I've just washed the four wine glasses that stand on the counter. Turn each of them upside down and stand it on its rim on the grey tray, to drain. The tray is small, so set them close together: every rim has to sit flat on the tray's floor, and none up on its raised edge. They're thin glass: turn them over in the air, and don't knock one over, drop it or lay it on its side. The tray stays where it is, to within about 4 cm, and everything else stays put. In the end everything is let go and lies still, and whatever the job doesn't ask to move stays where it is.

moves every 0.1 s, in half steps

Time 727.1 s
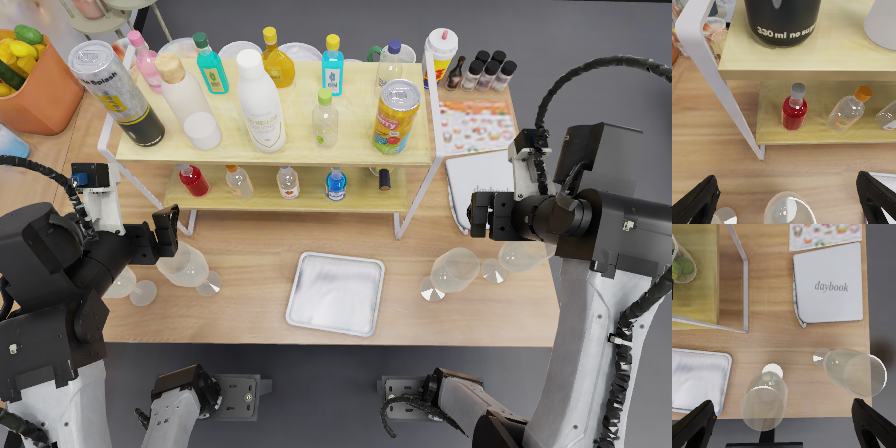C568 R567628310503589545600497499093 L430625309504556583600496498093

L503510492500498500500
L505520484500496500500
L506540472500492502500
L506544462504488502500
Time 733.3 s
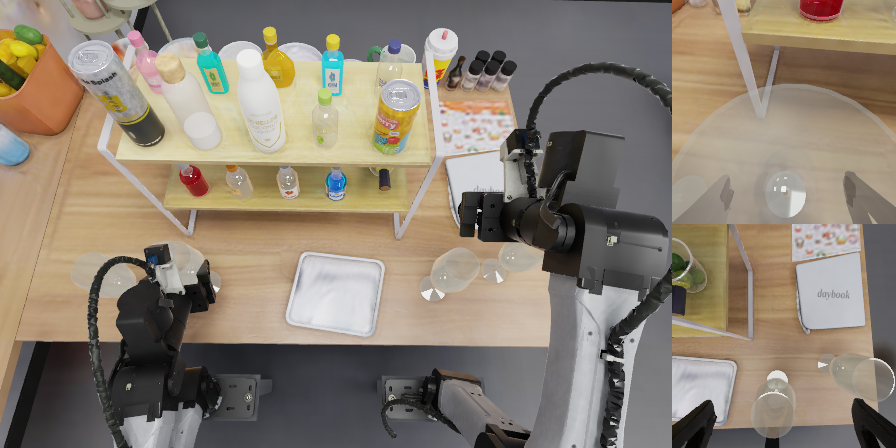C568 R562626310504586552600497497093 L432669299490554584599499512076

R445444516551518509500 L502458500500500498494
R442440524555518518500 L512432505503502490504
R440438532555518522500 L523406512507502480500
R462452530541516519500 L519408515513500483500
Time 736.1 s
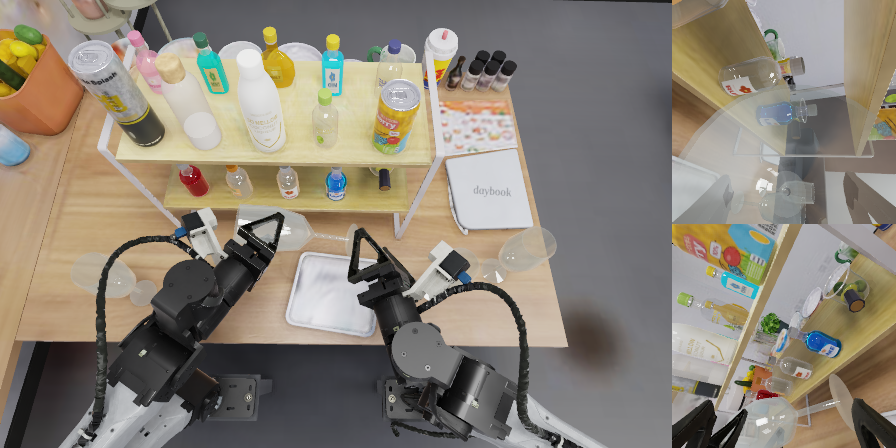C568 R517629297472513595542591500093 L476638306549525583531405509076

R487488483498496562500 L528388500521500449500
R487488483498494558500 L524396500521500451500
R493486488499496552500 L520404499521498455500
R493488488497494546500 L518416497521500459500
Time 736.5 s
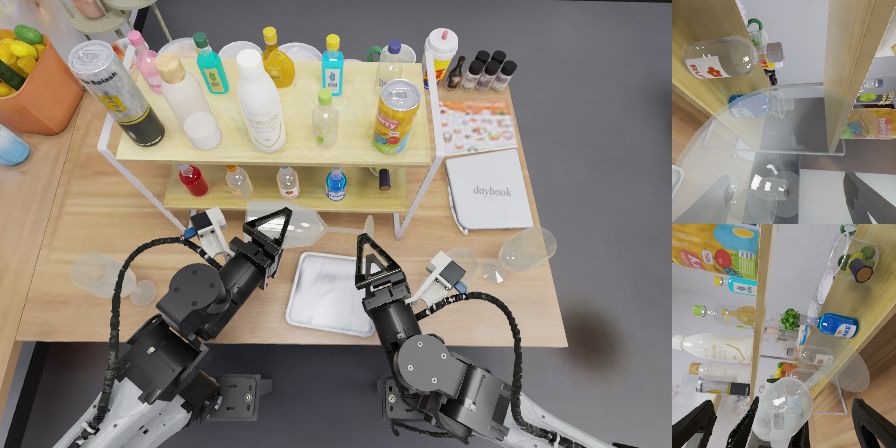C568 R515629295467506594518598500093 L481634306553516583517402509076

R490488493498494538500 L514426495518500465500
R488490499498494532500 L508438497518498469500
R483492513498494524500 L504446498516498473500
R480494527499494518500 L504450498516498477500
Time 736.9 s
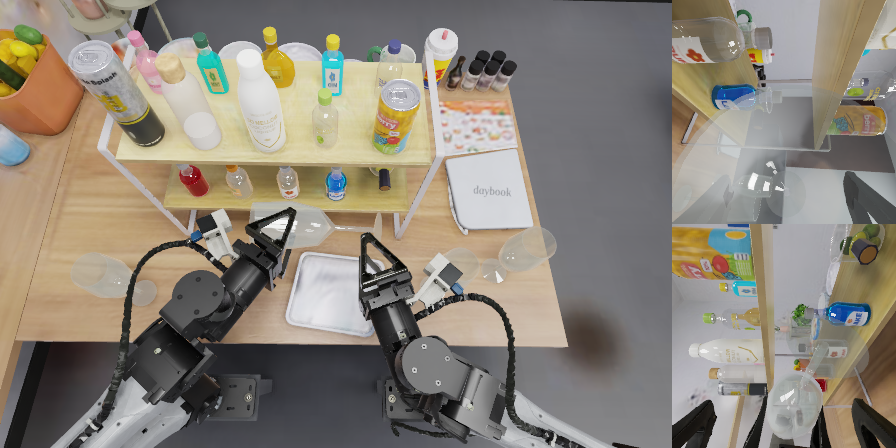C568 R514628295466503594504600498093 L483633305554511583509401508076

R475496538499494512500 L500448500515498479500
R471494538501494508500 L500446500517498483500
R472488528503492508500 L498448500517498483500
R476480523505492508500 L498450500515498485500
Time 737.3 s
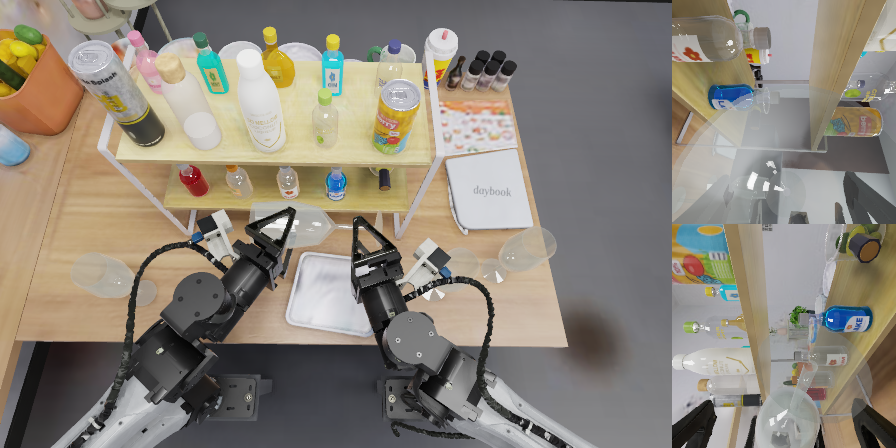C568 R511631302467505594503600496093 L483632305554509584506400507076

R483472519505492508500 L498450500515500487500
R485470517505494508500 L498450498515500487500
R485468513505494508500 L500452498515500487500
R485462511505494508500 L500458498513500489500
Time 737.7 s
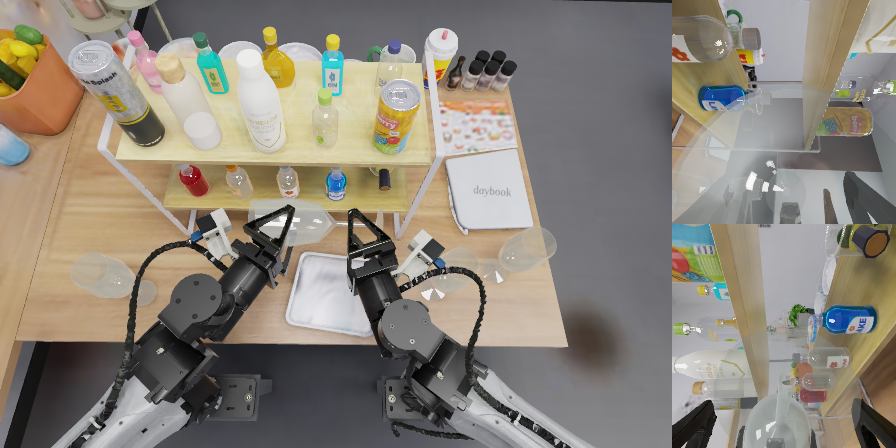C568 R510631305465506594504600495093 L483630306554505584503400504076

R489460513507496509500 L498466498509500493500
R491460509507496509500 L498478498506500494500
R494462506507496509463 L498486498
R494464502506496506463 L500490500
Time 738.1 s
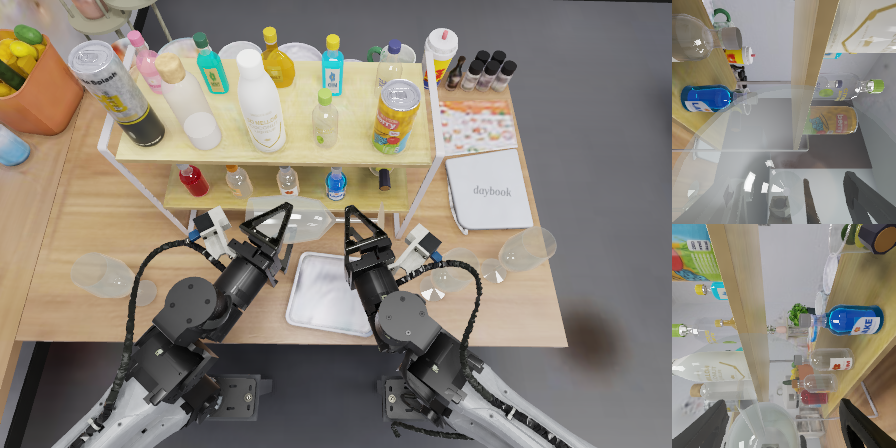C568 R509631307465506593503600495067 L483627305554500584500400500076

R494464500506496506480 L500496500
R496464500506498506500
R496472500506498506500
R496476500504498504500
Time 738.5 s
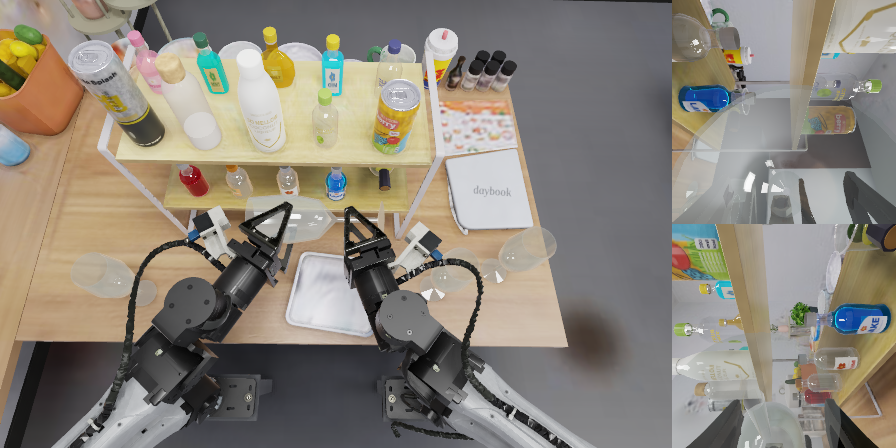C568 R509630307464505593503600496057 L483627305554500584500400500076

R496476500504498504500
R498478500504498504500
R498486500
R500494500
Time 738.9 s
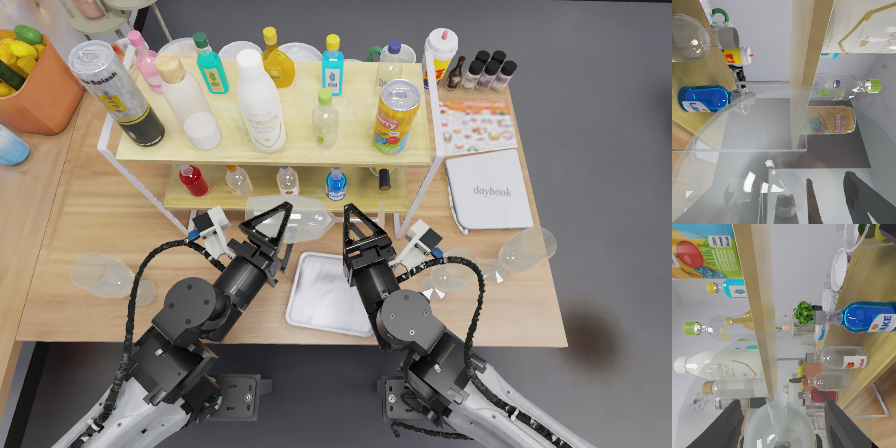C568 R508627307464503593501600497057 L483627305554500584500400500076

hold
hold
hold
hold
hold
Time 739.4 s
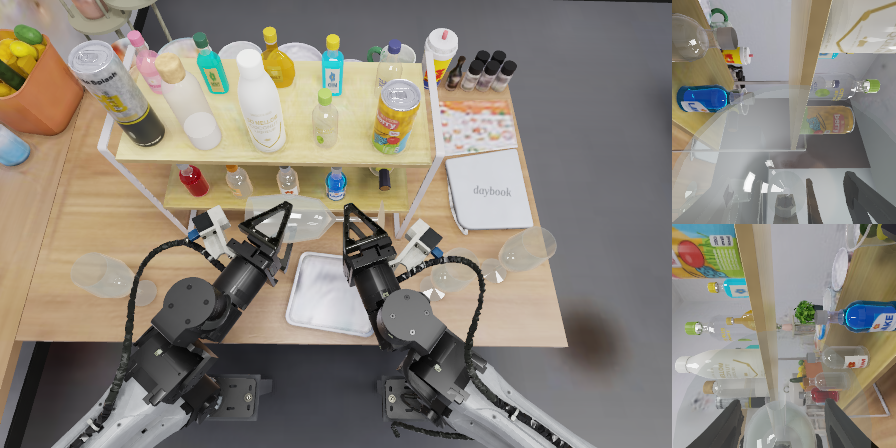C568 R508627307463503593501600497057 L483626305554500584500400500076

R500498500500500500460
R500496500500500500460
R500496500500500500462
R500500500500500500483
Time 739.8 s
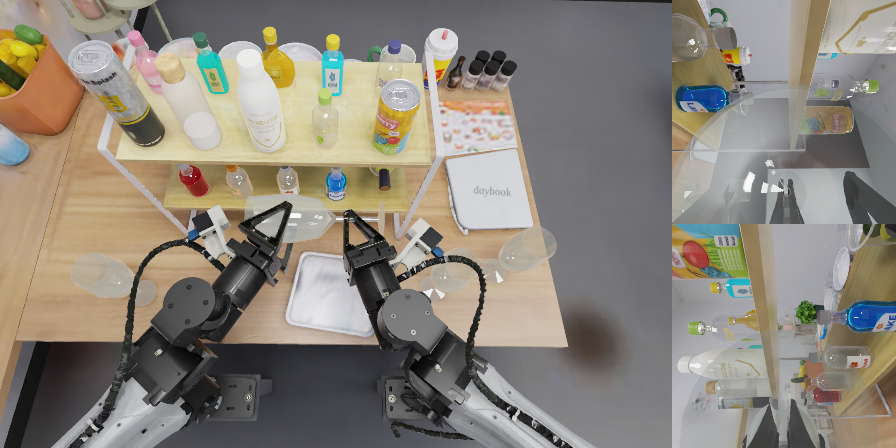C568 R508626307463502593500600498008 L483626305554499584499400500076

R500502500500500500493
R500502500500500500493 L500504500
R500502500500500500493
L500504500
R500496500 L500508500498500502518
R500492500 L500512500498500502518
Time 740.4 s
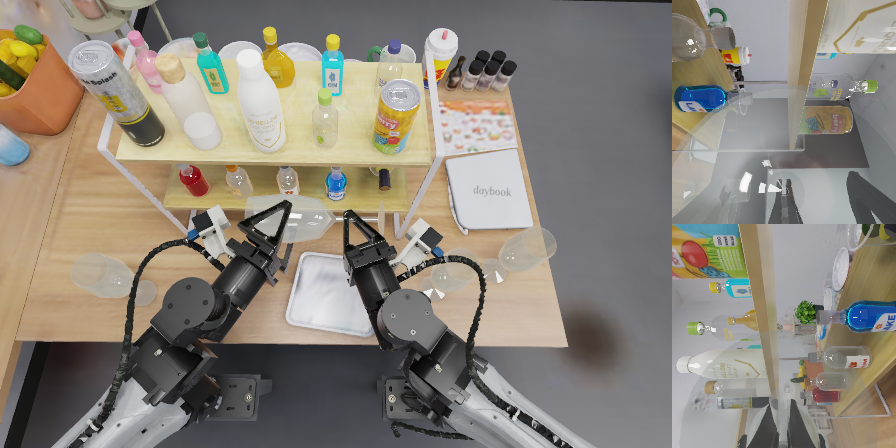C568 R508627307463503593501600497008 L483626305554499584499400499086

R500484500 L495518490498500502513
R500472500 L487526481
R500468500 L474532472495498508500
R504472502 L468544470491496513500
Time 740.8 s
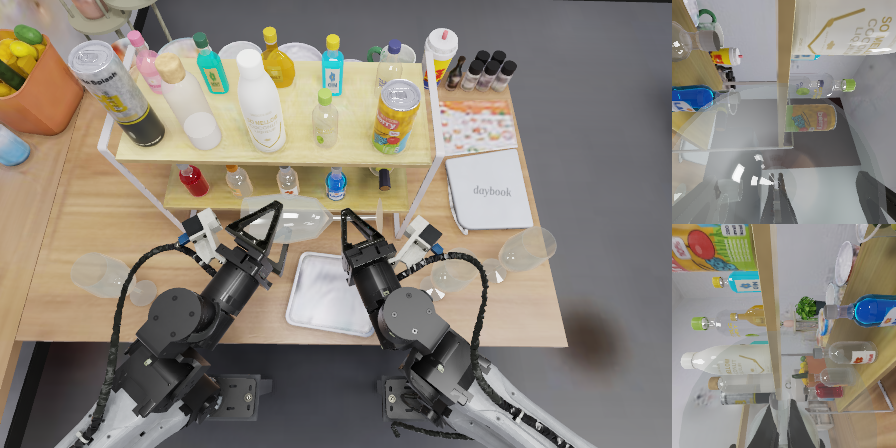C568 R507624307461503592500600497008 L480622302554494584496400496093

R506484502 L459554481482492527500
R508490503 L450562495478486537500
R506496502502504494493 L441556506473482546500
R504496502503504488493 L435550510471482550500
